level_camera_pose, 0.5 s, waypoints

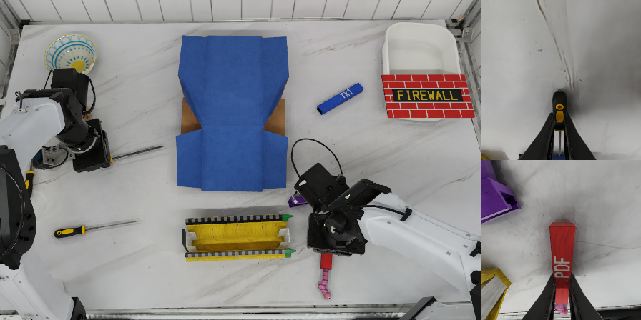R 175 831 182, 1 100 -1, 99 -1 -14, 19. L -297 831 367, 10 99 4, -26 -2 97, 14. Camera 846, 0 91 40, 100 0 0
R544708296501600499599499486019 L426708342510599504474498597014

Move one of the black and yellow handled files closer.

R544708296501600499599499486000 L426708342510599504474498597042
